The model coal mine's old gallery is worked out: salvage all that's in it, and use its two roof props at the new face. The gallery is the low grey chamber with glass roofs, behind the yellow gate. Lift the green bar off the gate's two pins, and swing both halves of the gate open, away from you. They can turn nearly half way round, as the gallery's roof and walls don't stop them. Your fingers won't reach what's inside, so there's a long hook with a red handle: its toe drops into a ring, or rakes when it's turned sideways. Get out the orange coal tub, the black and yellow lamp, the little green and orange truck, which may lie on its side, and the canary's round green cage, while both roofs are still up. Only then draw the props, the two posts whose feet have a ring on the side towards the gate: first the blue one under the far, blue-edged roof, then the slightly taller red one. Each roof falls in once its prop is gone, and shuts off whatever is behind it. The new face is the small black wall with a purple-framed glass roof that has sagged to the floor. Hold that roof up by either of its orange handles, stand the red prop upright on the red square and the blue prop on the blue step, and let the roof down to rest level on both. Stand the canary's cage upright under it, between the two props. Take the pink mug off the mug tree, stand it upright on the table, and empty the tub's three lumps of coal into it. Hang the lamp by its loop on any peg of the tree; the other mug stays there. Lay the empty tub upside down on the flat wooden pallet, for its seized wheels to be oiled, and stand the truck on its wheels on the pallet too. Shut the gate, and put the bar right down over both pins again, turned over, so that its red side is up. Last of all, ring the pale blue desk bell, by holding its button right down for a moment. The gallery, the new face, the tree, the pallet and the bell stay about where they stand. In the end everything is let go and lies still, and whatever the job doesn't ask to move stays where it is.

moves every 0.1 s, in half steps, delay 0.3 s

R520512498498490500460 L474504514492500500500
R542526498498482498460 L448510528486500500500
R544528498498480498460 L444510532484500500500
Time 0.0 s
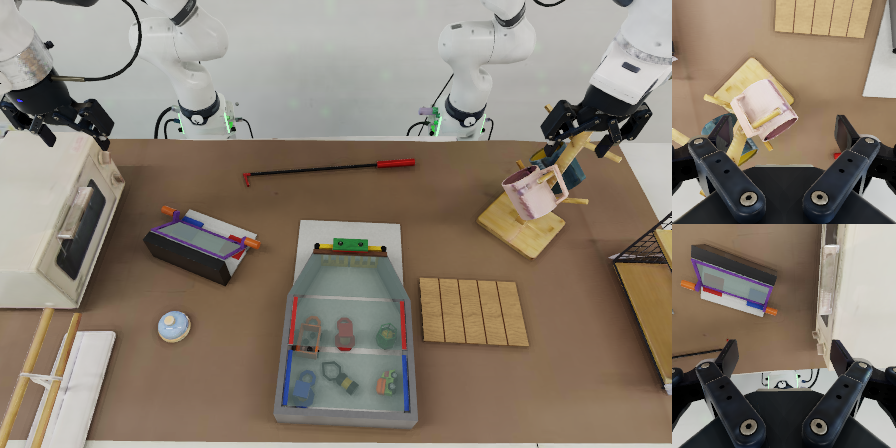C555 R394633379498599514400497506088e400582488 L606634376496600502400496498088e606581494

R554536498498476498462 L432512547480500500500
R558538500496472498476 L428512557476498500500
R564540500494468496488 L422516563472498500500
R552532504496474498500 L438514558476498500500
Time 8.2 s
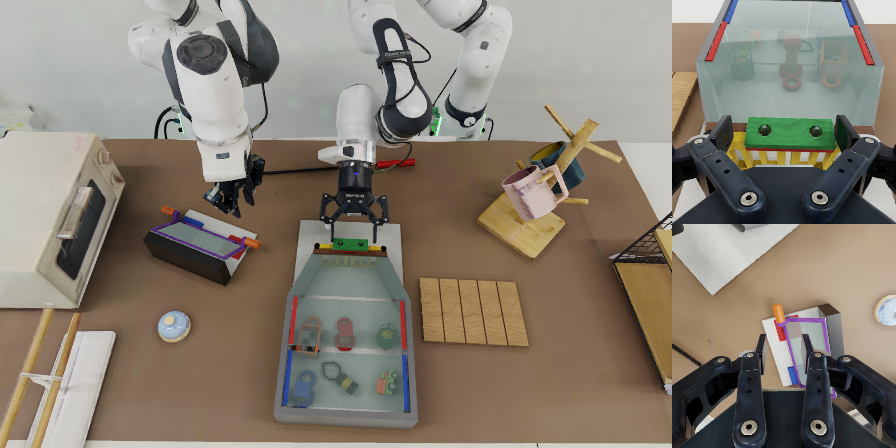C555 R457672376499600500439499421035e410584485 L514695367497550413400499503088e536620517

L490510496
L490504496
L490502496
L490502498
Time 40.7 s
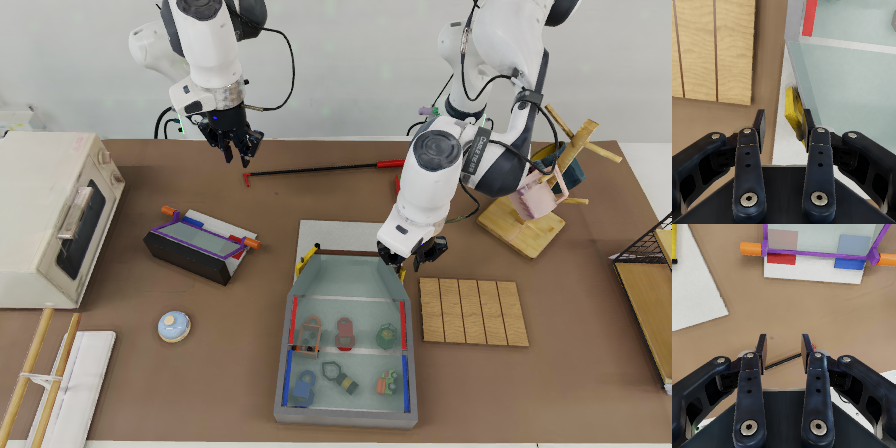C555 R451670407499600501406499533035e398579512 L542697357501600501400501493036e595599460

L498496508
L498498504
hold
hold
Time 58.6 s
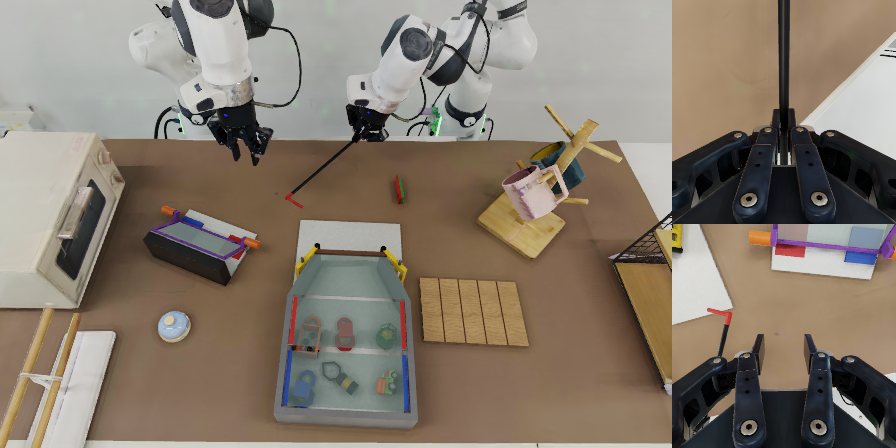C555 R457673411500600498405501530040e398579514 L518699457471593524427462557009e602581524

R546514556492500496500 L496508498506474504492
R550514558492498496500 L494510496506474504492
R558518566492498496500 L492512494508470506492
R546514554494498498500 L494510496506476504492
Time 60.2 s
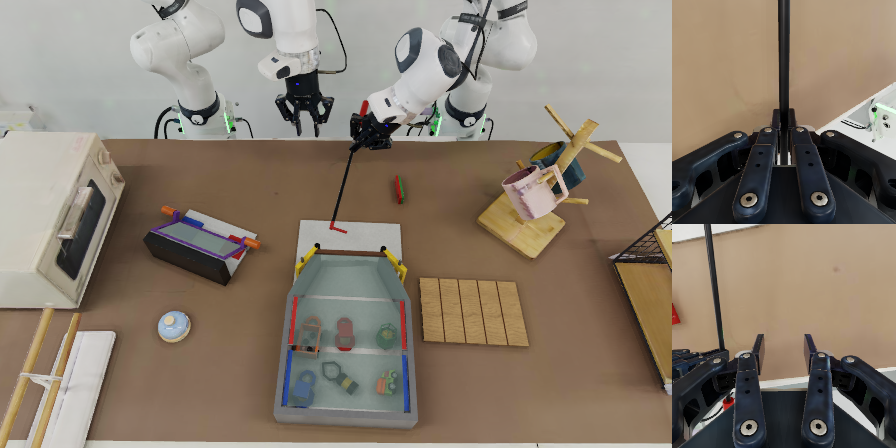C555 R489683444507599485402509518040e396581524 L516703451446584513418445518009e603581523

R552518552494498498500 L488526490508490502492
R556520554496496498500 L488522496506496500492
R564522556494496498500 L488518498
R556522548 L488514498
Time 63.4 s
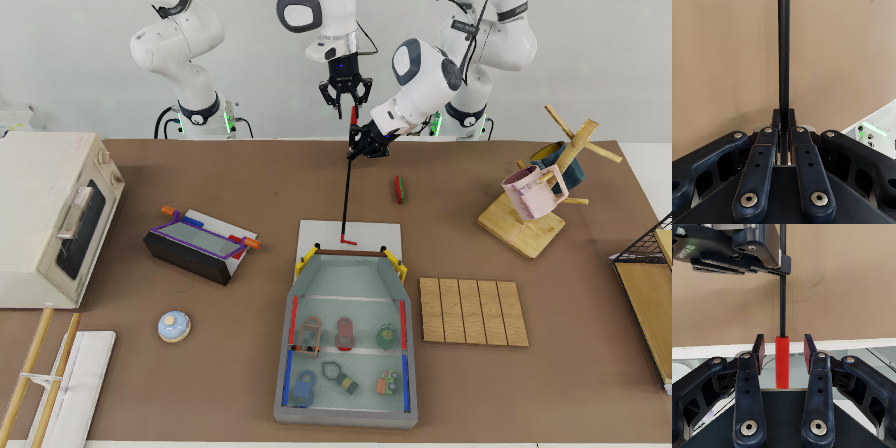C555 R514691468513596477402516509040e404580522 L513707448442581510420441508009e601580516

R494498498
R494498498
R494498498
R494498498
R494498498
R494498498
R496496498
R498496500
R498496500
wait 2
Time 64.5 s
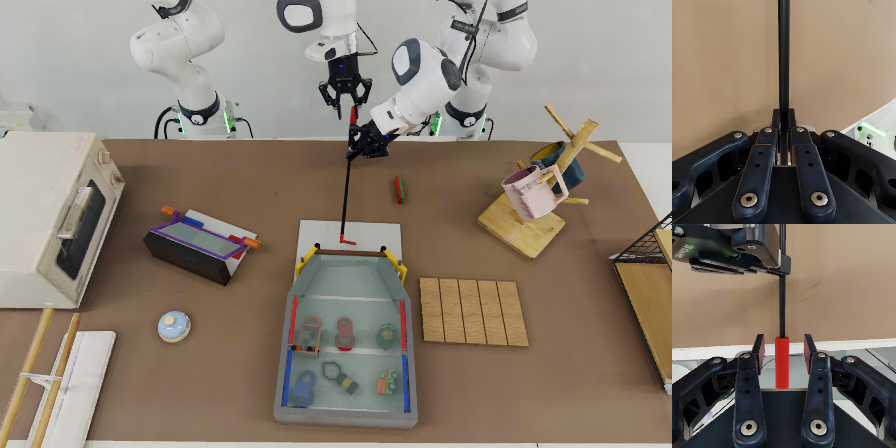C555 R513691468513597477402515509040e404580522 L513707448442581510420441508009e601580516

R500510496
R502524492
R504544490
R508562488
R510556492
R512558492
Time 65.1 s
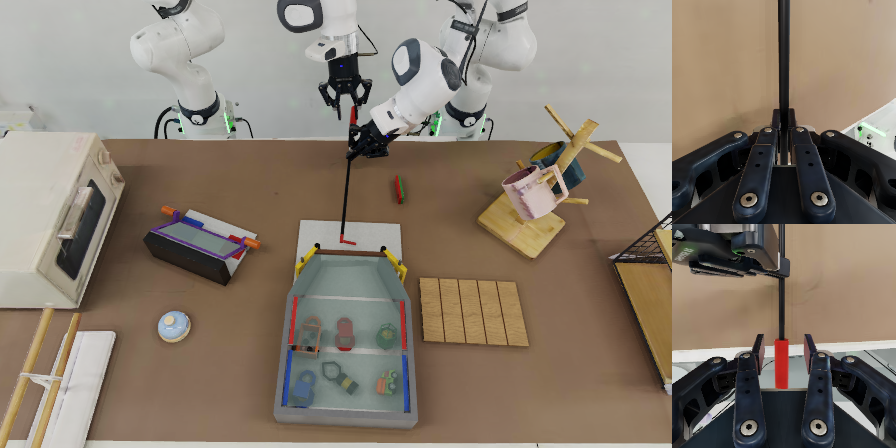C555 R513693467511596475401514509040e406580520 L513707448442581510420441508009e601580516

R512554494
R510550494
R508538500
R508534500
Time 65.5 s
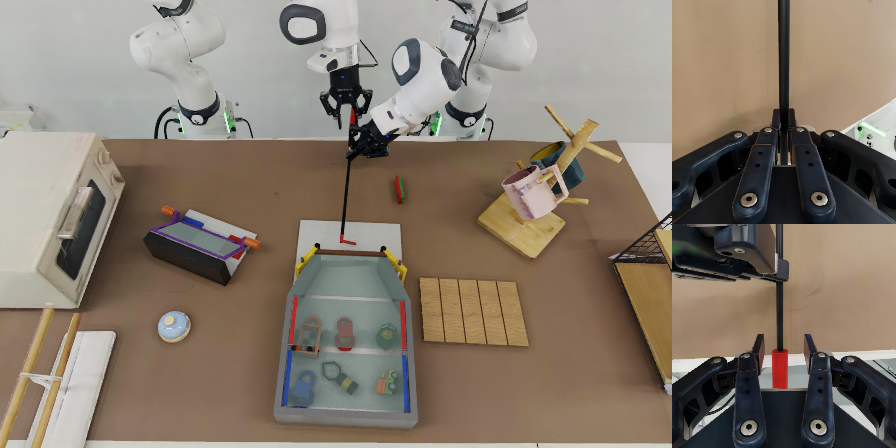C555 R514699465511596476401513509040e410580517 L513707448442581510420441508009e601580516

R508530500
R508530500
R508530502
R508532502
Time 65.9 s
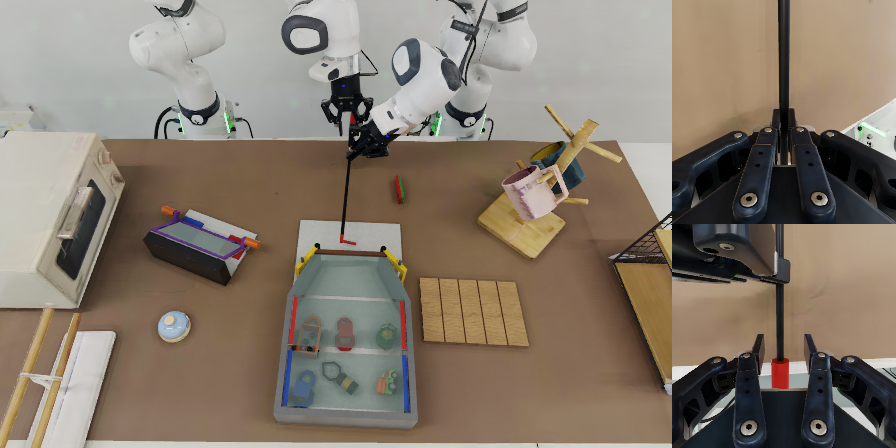C555 R514704464511596476401513509040e413580513 L513707448442581510420441508009e601580516

R508532502
R508528502
R508522504
R506516506
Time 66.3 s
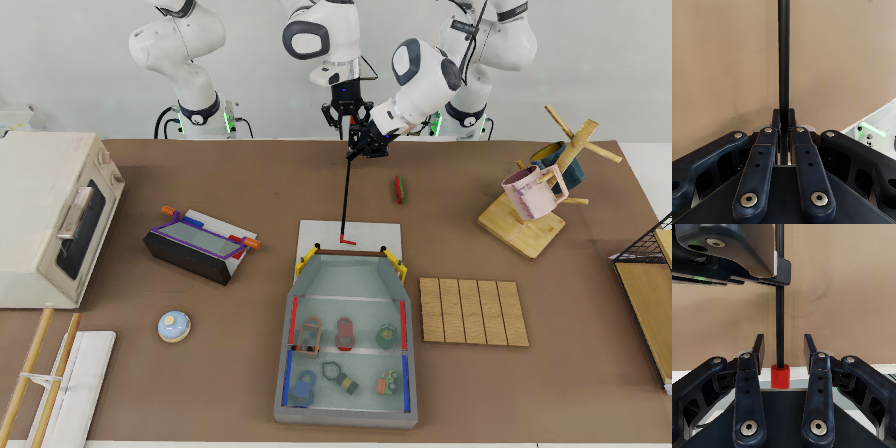C555 R515706463511596475401513509040e414580511 L513707448442581510420441508009e601580516

R506510506
R506508506
R506508506
R506508506
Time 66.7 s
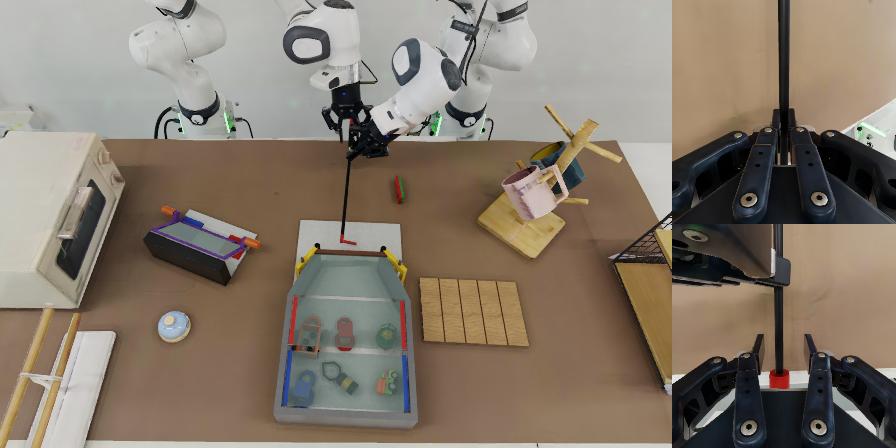C555 R515708463511596476401513510040e415581509 L513707448442581510420441507009e601580516

R506508506
R504508506
R500510504
R498508502
R498504502
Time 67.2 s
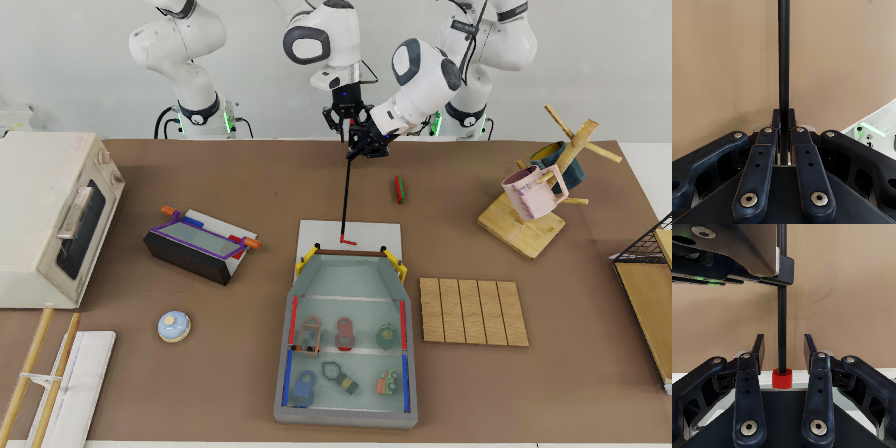C555 R516708463512596476402515509040e416581509 L513707448442581510420441507009e601580516

hold
hold
hold
hold
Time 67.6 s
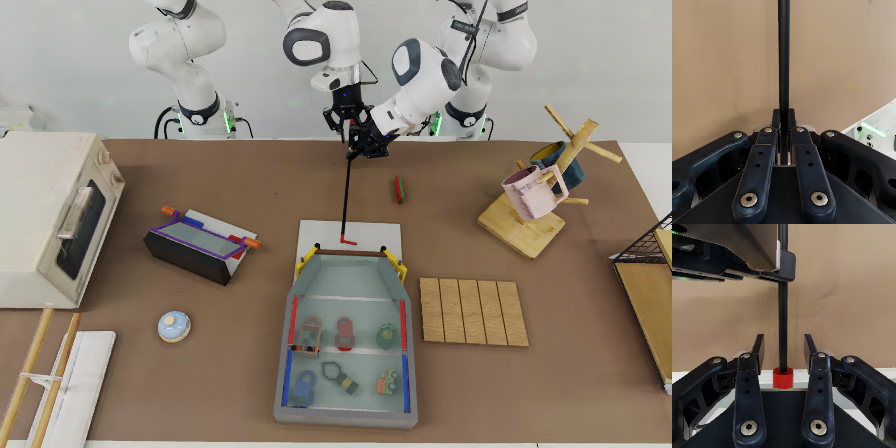C555 R516709464513596477402515509040e416581508 L513707448442581510420441507009e601580516

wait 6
R498498498498500498460
R498498498498500498460
R498500498500500500460
R498498498500500500474
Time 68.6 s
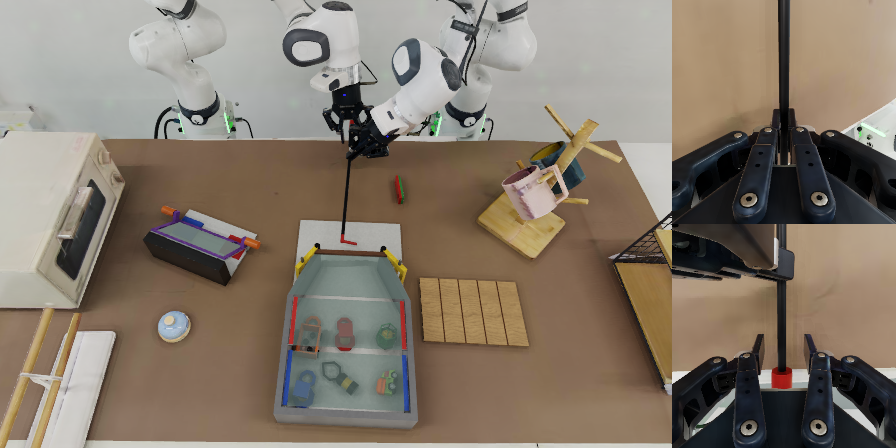C555 R516709464513596477402515509040e416581508 L513707448442581510420441507009e601580516

R498498498500502500489
R496498498500502502492
R496498498500502502492
R496498498500500502492
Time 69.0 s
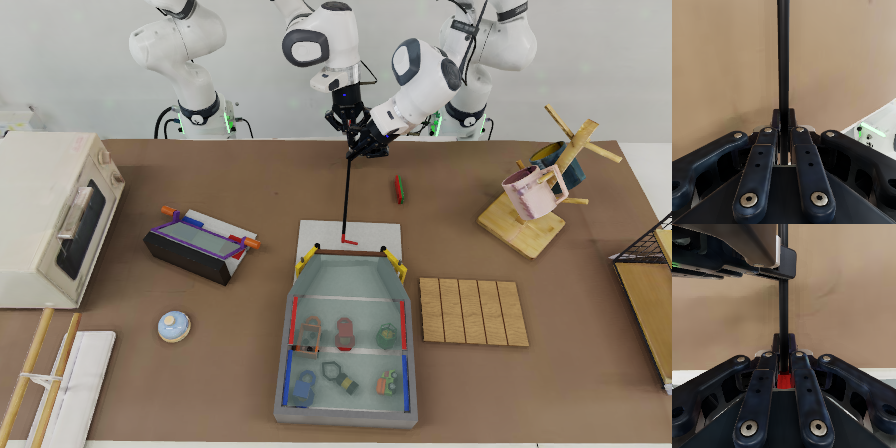C555 R516709464514596477402516509009e416581508 L513707448442581510420441507009e601580516

R496498498
R496498498
R496498498
R496498498
R496498498
R496498498
R496498498
R496498498
R496498498
R496498498
R496498498
R496498498
R496498498
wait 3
L502502504
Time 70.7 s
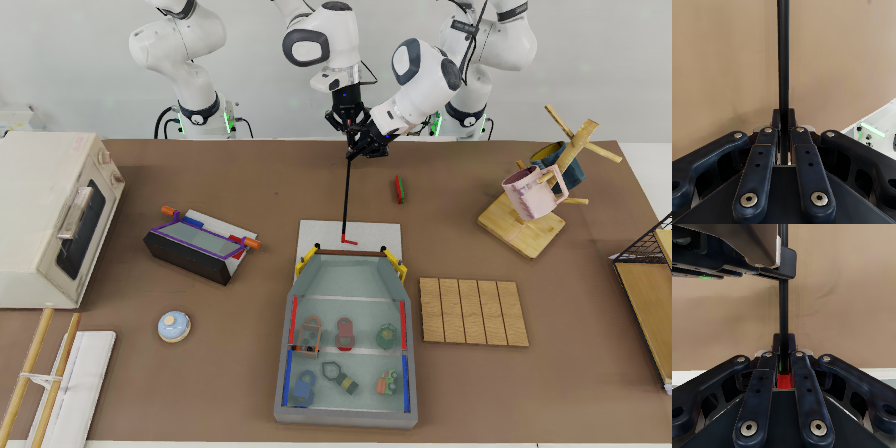C555 R516709464513596477402515509009e416581508 L513707448442581510420441507009e601580516

L502502504
hold
hold
hold
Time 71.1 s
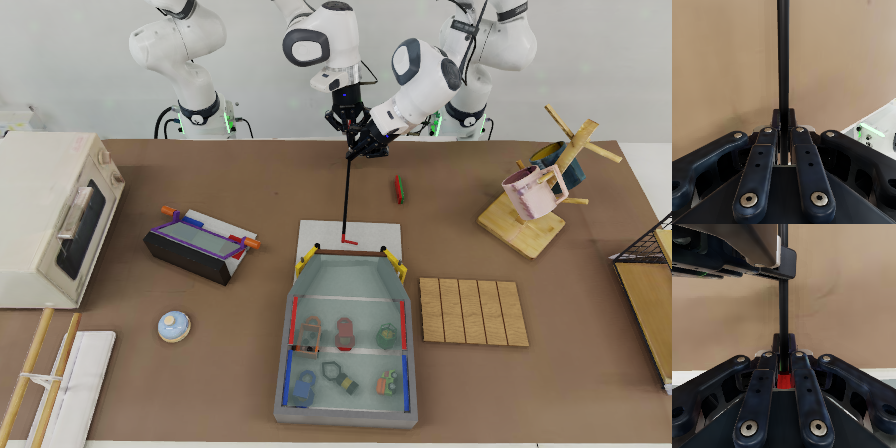C555 R516709464513596477402515508009e416581508 L513707448442581510420441507009e601580516

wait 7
L502502502500500500532
L502502502500500500532
L502502502500500500532
R506498502 L500500500500500500522
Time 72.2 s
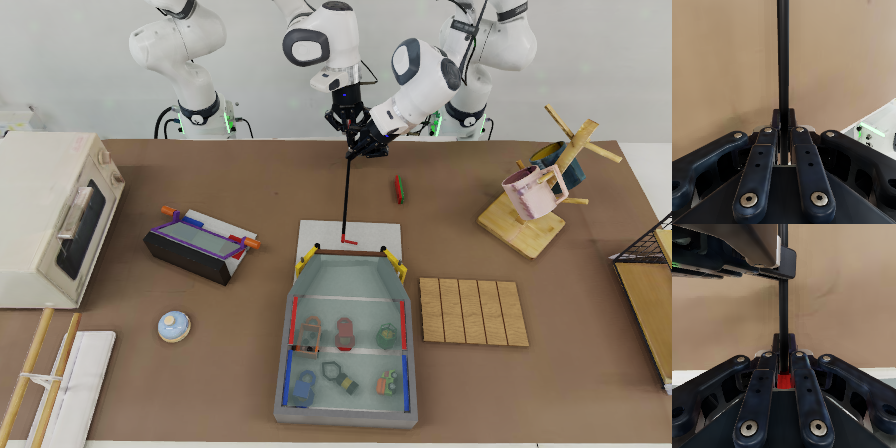C555 R516709464513597477402515509009e416581508 L513707448442581510420441507009e601580516

R512496506 L498496496500500500509
R514498508 L496494496
R514498508 L496494496
R514498508 L496494496
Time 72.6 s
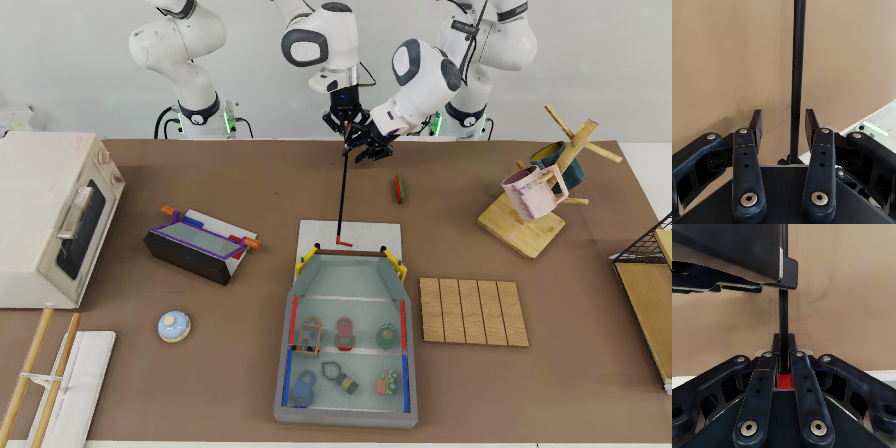C555 R514709463511597477401514510009e416581508 L514708449443581511419442508041e601580516

R514498508 L494494496
R512498508 L494494496
R514498508 L494494496
R512498508 L494494496
R512498508 L508476494
R512498508 L520456492
R512498508 L538432488
R512500508 L552410486
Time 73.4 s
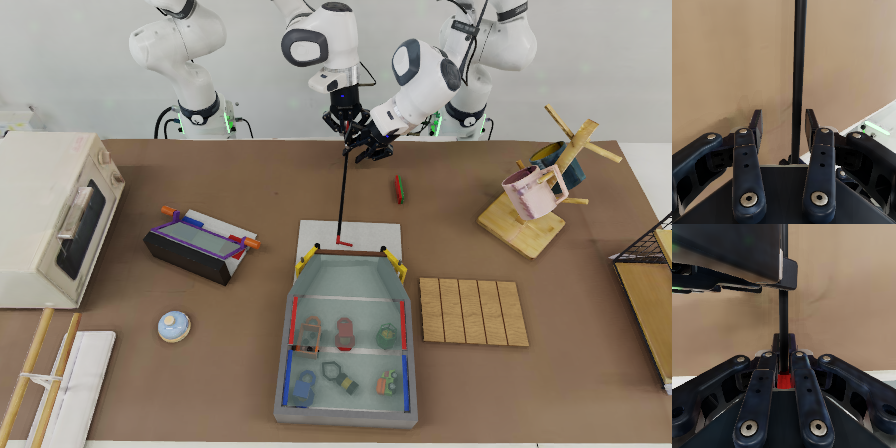C555 R514709463511597477401514510009e416581508 L515707449443582511419442508041e601580518

R512500508 L566398482496492500500
R510500506 L574396485494488494500
R508500504 L574410483490480482500
R508500504 L570422481486474474500
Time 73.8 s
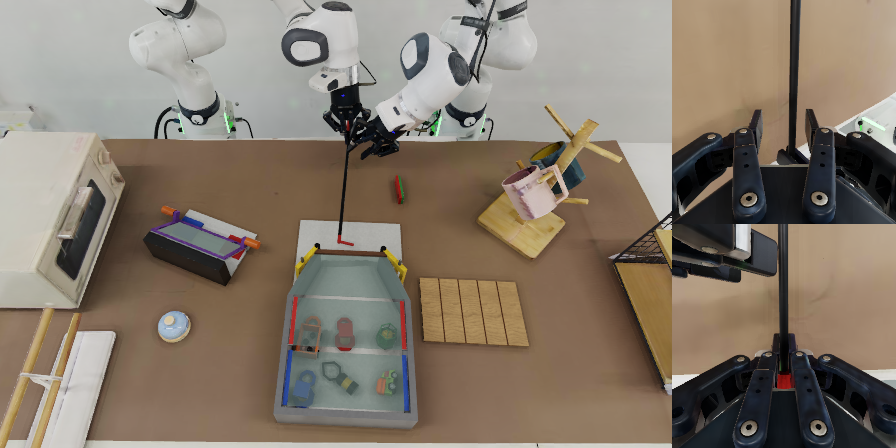C555 R515709463512597477401514509009e415581508 L520699446444582512418443508041e604581525

R508500504 L564434476484470468500
R508500504 L560442474484468466500
R508500504 L558444470484468464500
R506502502 L556440466482468464500
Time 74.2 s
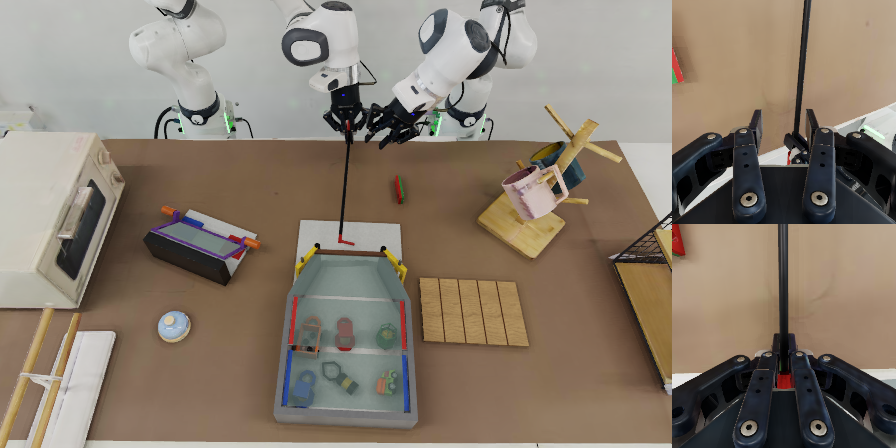C555 R515709463512597477401514509009e415581508 L530687442454589503411454501041e607585540

R504502502 L554436460482468464500
L554436458482468464500
L558436454484468466500
L562438452484466468500
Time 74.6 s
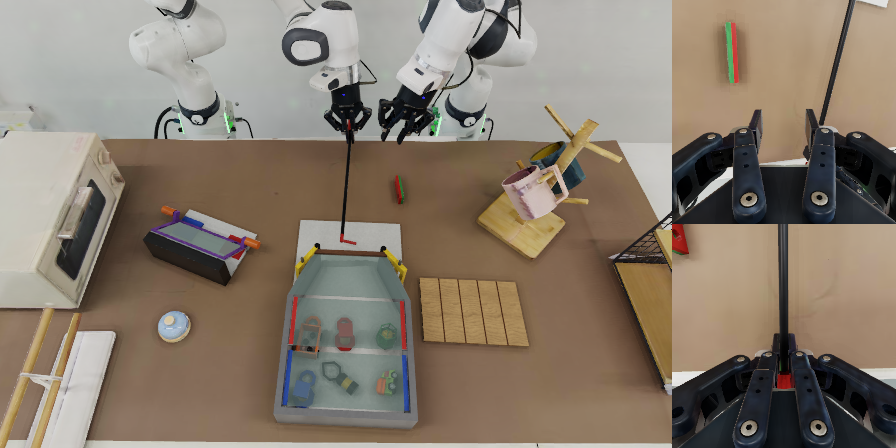C555 R515709464513596477402515509009e415581508 L540681437474596490404473488040e602590551

L542450464488476478500
L542454462486478482500
L548456458486478482500
L546460460486480482500
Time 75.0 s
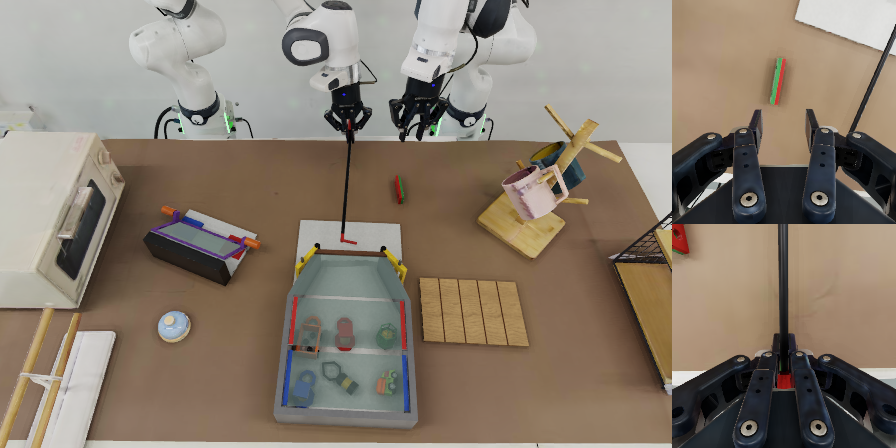C555 R516709464513596477402515509009e416581509 L551675430495598480404490473040e595594555

L552460456486480484500
L558462452486480486500
L564462448486478486500
L568466445484480488500
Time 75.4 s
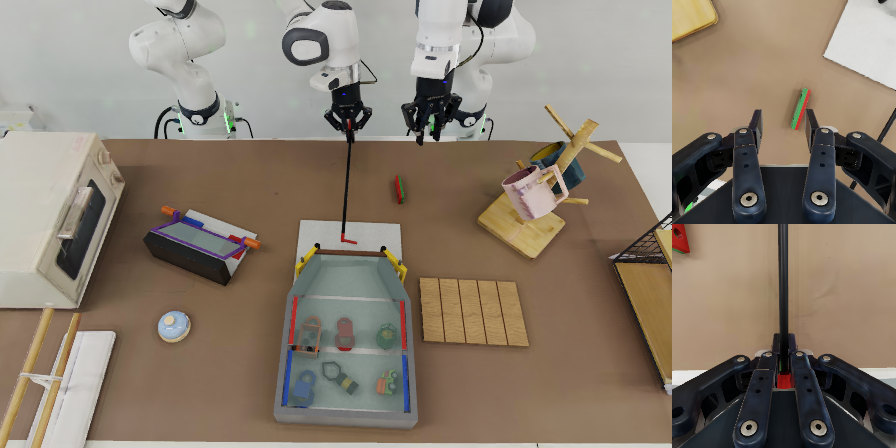C555 R516709464513596477402515509009e416581509 L561671424509596475408499461040e588595555

L566468440484480490500
L566472436482482492500
L540476452486488496500
L538478450486490498500
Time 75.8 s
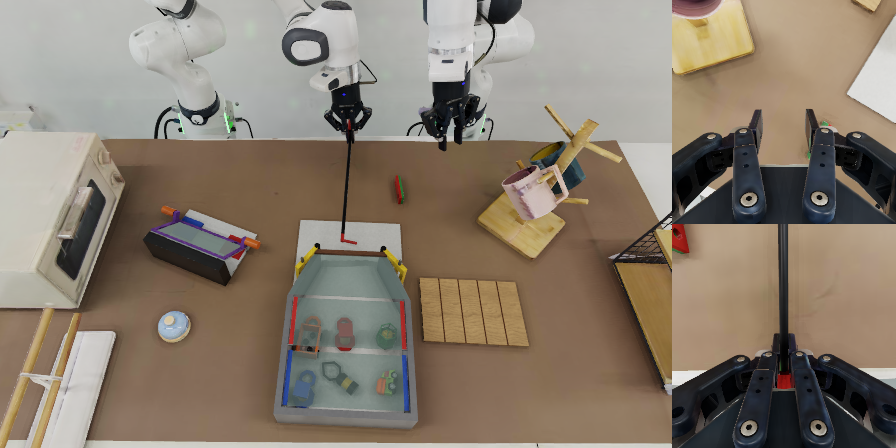C555 R515709464513596477402515509009e416581509 L572669418519594473413503451040e583596554

L542480446486488498500
L548480440484488496500
L538486446488492498500
L530490450488494500500
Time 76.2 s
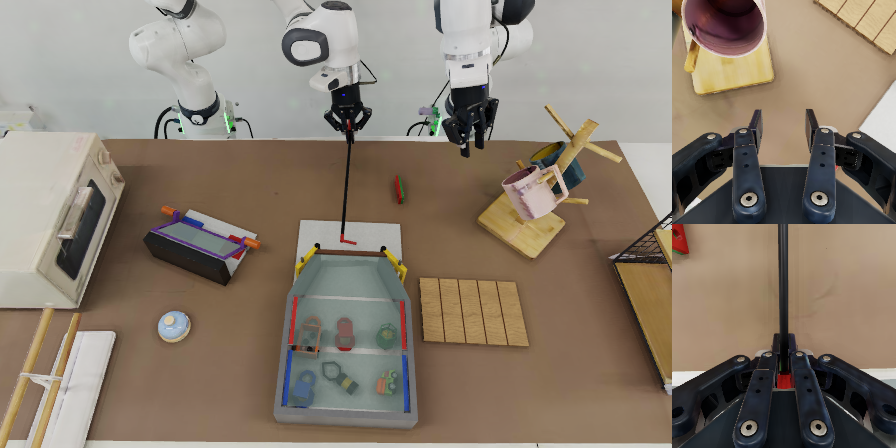C555 R515709464513596477402515509009e416581508 L583666411526592469419503442040e578596551

L522492452490494500500
L518494454490494500500
L514494458492496502500
L508494460492498502500
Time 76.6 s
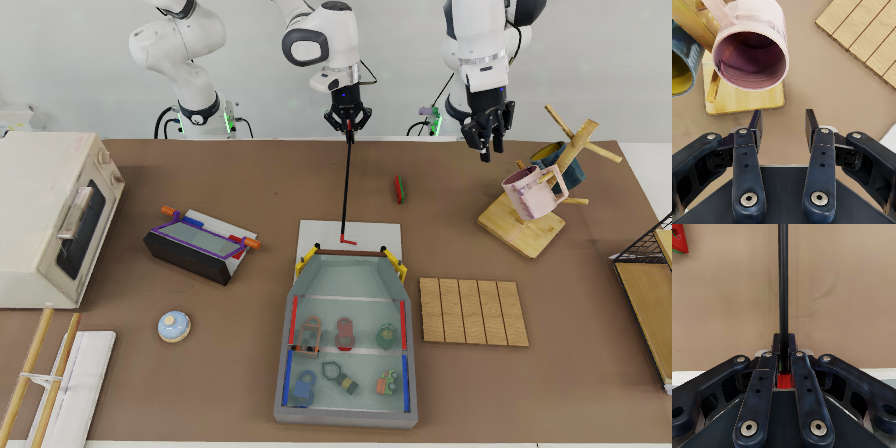C555 R515709464513596477402515509009e416581508 L590665407530590467422503437040e575596548

L502494462494500502500
L498494464494500502500
L496492464494500504500
L496492464494500504500
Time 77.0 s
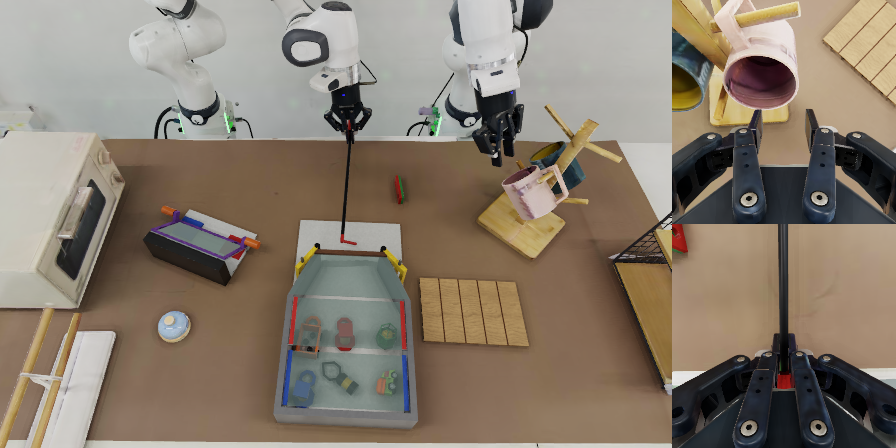C555 R515709464513596477402515509009e416581508 L595665404533588467425503434040e573595545

L496490464494502504500
L492490466494502504500
L488492470494504504500
L484492472496504504500
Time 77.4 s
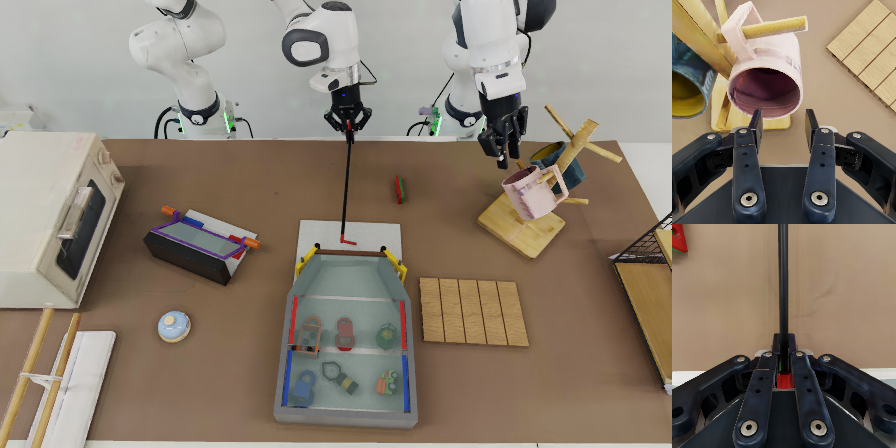C555 R515709464513596477402515509009e416581508 L598665403534588466426503432040e572595544

L482492474496504504500
L482492474496504504500
L482492474496504504500
L482492474496504504500
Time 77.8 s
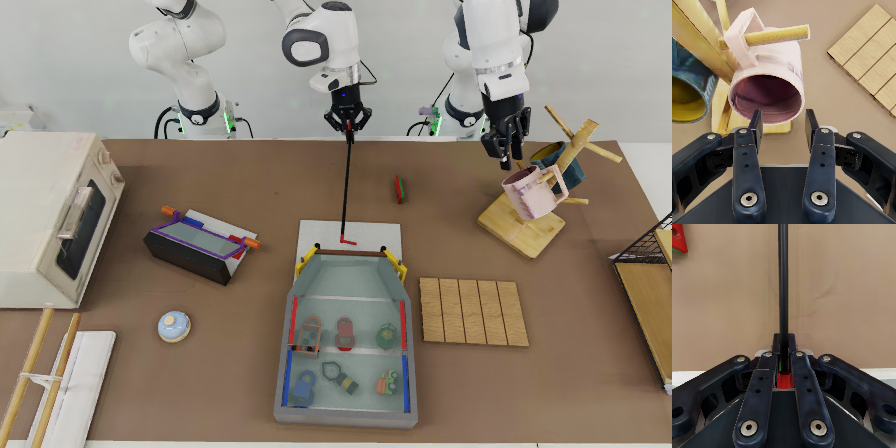C555 R515709464513596477402515509009e416581508 L598665402534587466427502432040e572594543

L482492474496504504500
L484494478498504504500
L488498484
L494500492
L498500496
hold
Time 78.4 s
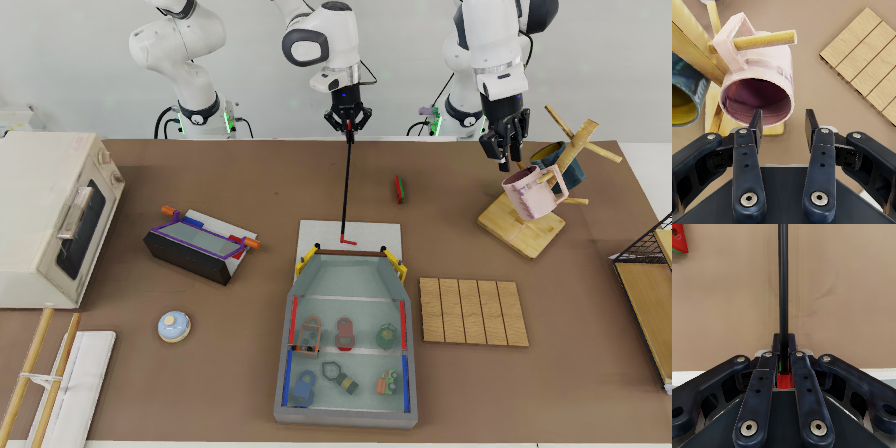C555 R516709464513596477402515509009e416581508 L596664399533587464426501433040e573594542

hold
hold
hold
hold
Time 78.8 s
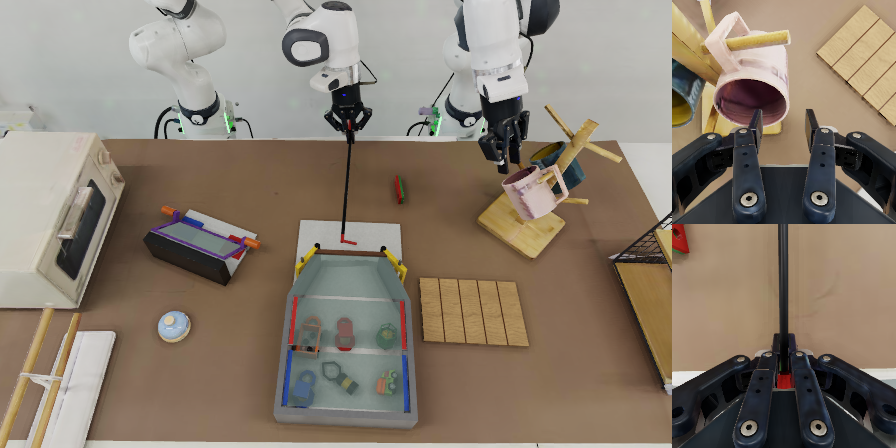C555 R516709464513596477402515509009e416581508 L596664399532588464425500433040e573593541

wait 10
R500506500 L504508498
R500514500 L506518494
R500522500504502500492 L512532488
R502530500506502498492 L518548484
R504524502506500498492 L520560480
R506516502 L520566478
R506508492 L516568476
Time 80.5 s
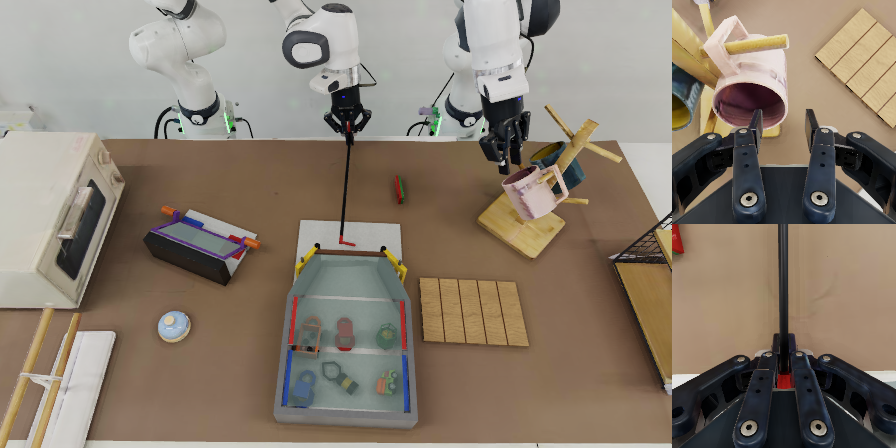C555 R515711463512597477401514510009e417581506 L597665398532587463425500434040e574592540

R504502480 L516566478
R502500464 L510552484
R500500452 L504536490
R502500444 L500522496
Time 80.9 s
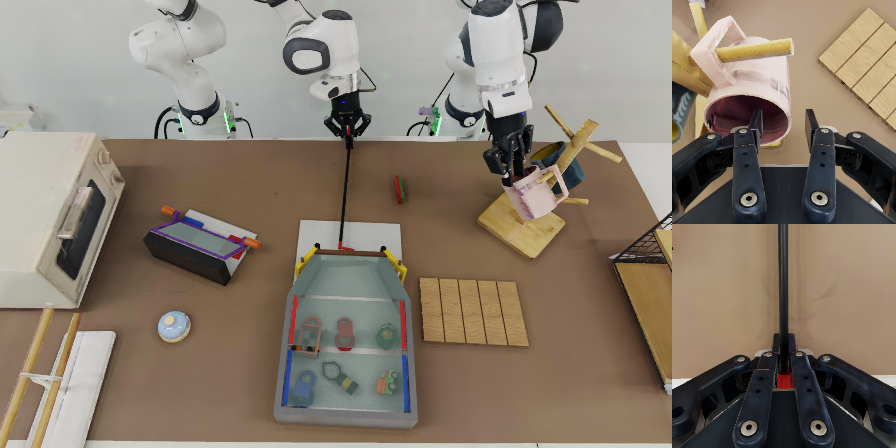C555 R515713462512597479402514510009e418581503 L600674394532587463425500434040e574590535

R502502440 L498516498
R510500438502502502492 L498512500
R516498436502506506492 L498512500
R524498440504510510492 L500512500
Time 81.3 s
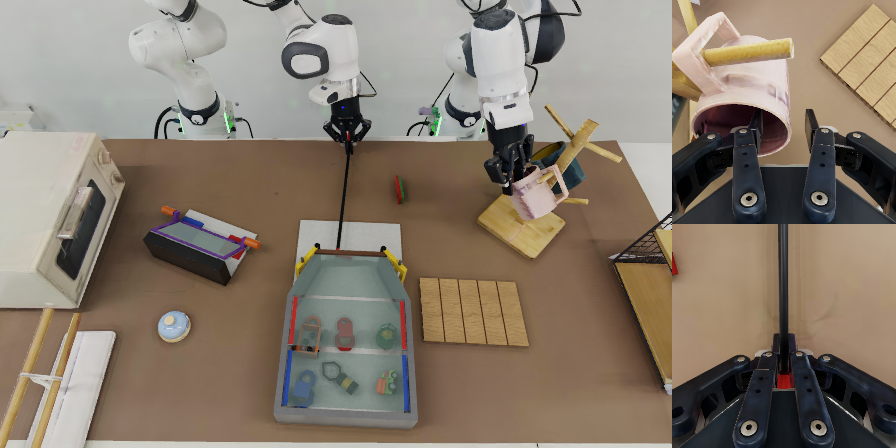C555 R515713455512597478402515512009e419582500 L601676394532588464425500434040e575589532

R528498446506516514492 L500512500
R532498454506518516492 L500512500
R534500460506520516492 L500512500
R532502462506520516492 L500512500
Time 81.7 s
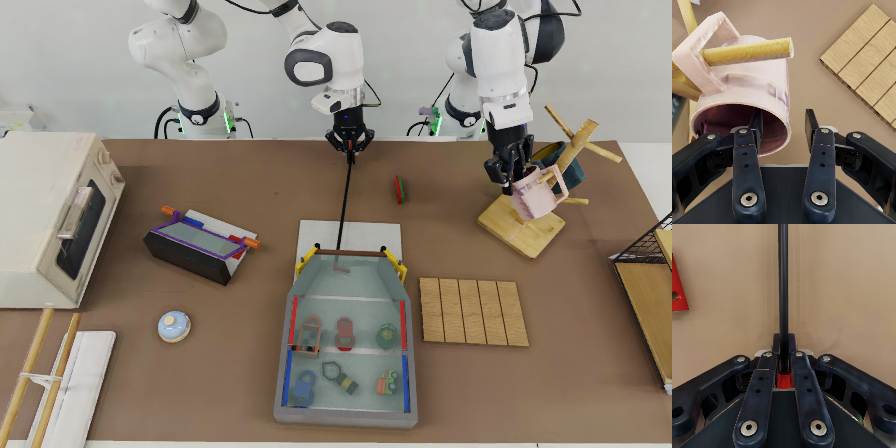C555 R517712446507597478402511516009e421584494 L601676394532588464425500434040e574589532

R532504462506518516492 L500512500
R528504460508518518492 L500510500
R526504460508516518492 L502508498
R520504456508514520492 L500504498
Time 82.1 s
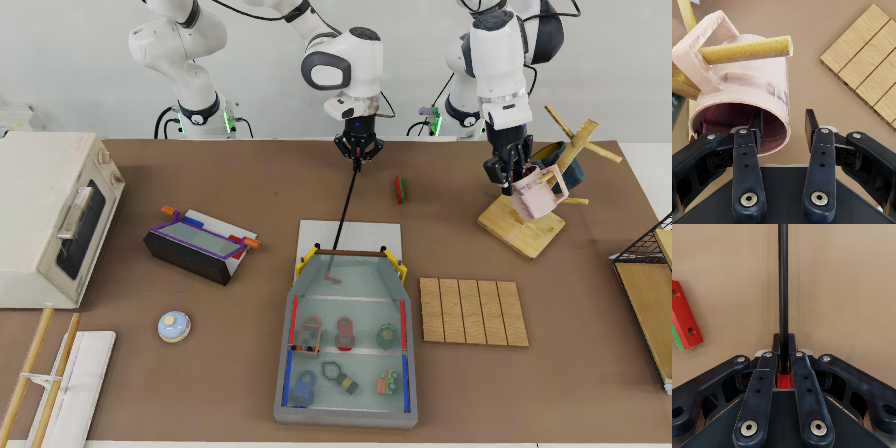C555 R520711438498598480404503527009e425587486 L601676394532588464425500434040e574589532

R514506452506510520492
R504504454506506520492
R498504456508504518492
R492502462506500514492
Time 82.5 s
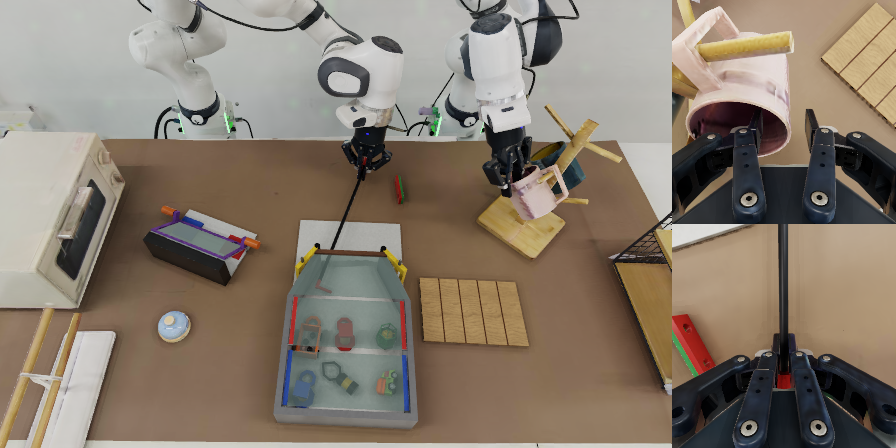C555 R522711430487598483406494534009e430592478 L601677394532588464425500433040e574589531

R488500466506496512492
R486500474504494508492
R484500480504494506492
R490498492504494504492
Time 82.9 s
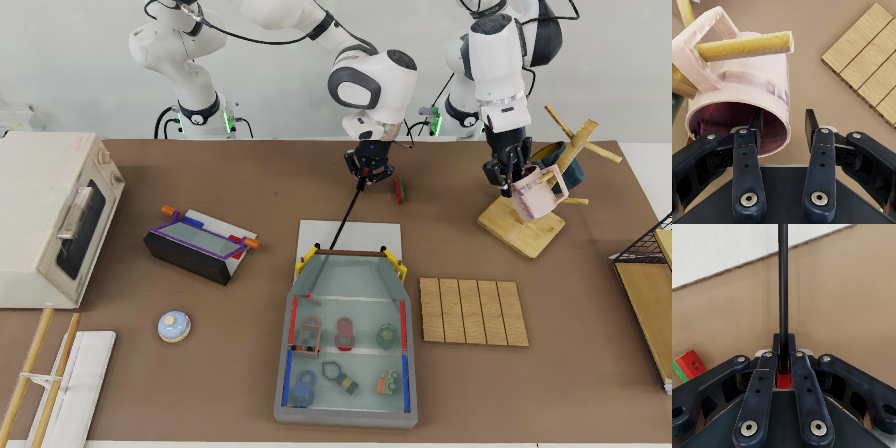C555 R520712422480597486409487538009e432595473 L601677394532588464425500433040e574589531

R494498500504492504492
R498498506504492504492
R498492510506492508492
R498488508506494512492
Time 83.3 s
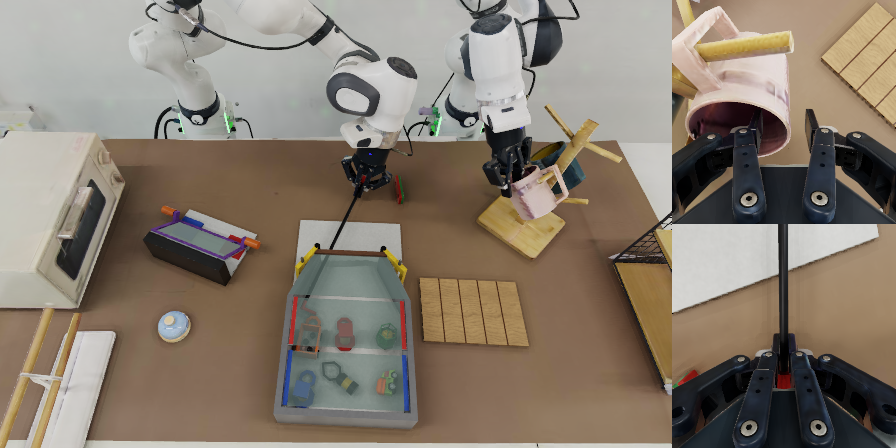C555 R519712418479597486409486538009e433596471 L601677394532588464425500433040e574589531

R502484508508494514492
R508482510508494514492
R510486512508494512492
R510486512510492512492
